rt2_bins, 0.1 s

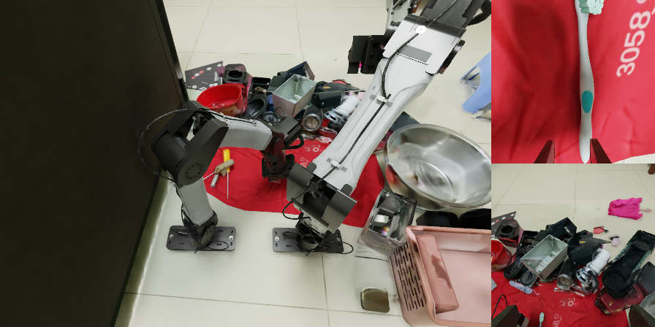R 262 -253 434, 88 0 -48, 0 -100 -1, 92. L 193 -98 40, 4 -32 -95, -1 -95 32, 31. Camera -251 0 730, 59 4 -81, 3 -100 -2

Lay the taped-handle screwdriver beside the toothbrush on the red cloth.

0 128 128 128 128 128 128 0 130 139 136 134 125 115 142
